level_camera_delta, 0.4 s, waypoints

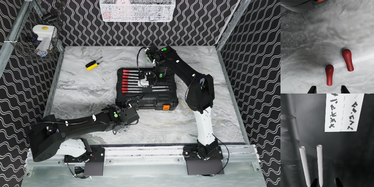R 117 826 524, 2 100 2, -4 -2 100, 20. L -90 879 289, 0 96 28, 95 9 -30, 27. Camera 944, 1 88 48, 100 -2 0

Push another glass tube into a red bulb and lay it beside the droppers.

R517488491497499501501 L500500500500500500501
